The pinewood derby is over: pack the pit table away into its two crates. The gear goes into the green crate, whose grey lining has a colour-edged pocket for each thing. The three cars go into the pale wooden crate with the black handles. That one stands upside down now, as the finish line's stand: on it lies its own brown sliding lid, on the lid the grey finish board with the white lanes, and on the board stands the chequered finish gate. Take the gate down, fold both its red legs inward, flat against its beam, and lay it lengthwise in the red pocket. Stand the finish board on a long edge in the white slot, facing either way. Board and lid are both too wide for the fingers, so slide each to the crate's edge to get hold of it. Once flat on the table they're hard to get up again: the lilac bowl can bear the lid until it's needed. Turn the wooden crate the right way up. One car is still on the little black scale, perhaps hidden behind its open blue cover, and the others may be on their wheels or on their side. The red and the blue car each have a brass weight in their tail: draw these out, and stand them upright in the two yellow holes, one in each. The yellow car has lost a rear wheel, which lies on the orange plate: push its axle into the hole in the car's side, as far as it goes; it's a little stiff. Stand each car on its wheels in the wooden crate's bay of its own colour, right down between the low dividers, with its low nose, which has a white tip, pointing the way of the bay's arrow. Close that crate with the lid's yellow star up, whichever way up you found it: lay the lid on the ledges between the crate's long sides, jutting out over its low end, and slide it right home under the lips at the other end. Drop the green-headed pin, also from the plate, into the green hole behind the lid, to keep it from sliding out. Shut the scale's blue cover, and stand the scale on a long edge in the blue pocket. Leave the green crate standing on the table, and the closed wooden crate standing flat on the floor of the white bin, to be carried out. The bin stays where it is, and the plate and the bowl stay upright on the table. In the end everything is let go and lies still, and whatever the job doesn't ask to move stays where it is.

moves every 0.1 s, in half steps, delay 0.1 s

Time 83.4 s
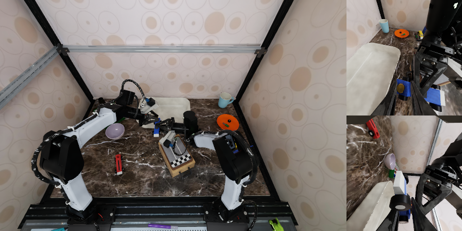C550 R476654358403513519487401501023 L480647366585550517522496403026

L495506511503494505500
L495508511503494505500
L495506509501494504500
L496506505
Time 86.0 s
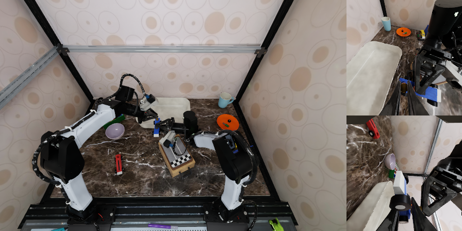C550 R476654358403513518487401500023 L478643367582554519526495403013

L496474501505502495490
L496474501505502495490
L496476501505502495490
L499480498
L501486496
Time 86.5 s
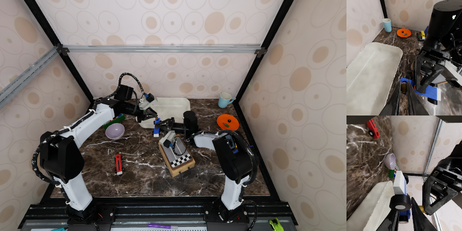C550 R476654358403513519487401500023 L478642368582553520525496403013

L501488496
L501488496
L501490498
L501492498
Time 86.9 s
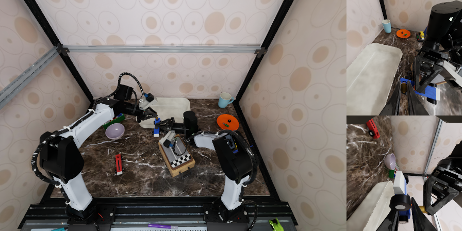C550 R476654358403513519487401500023 L478641367583552519525496403013

hold
hold
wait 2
L474490505499494502490
L446480507499488502490
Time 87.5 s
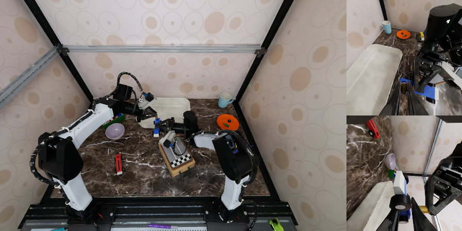C550 R476654358403513519487401500023 L478640367583552520525497403013

L435476509499486502490
L429490523498476501490
L434514535495470503490
L446532537493470504490
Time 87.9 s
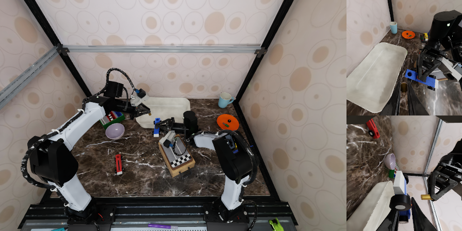C550 R476654358403513519487401500023 L468635370581551527533499405013

L439550545490464505490
L431556553490458505490
L436548550494462507490
R530498504497514497490 L430544555496458507490
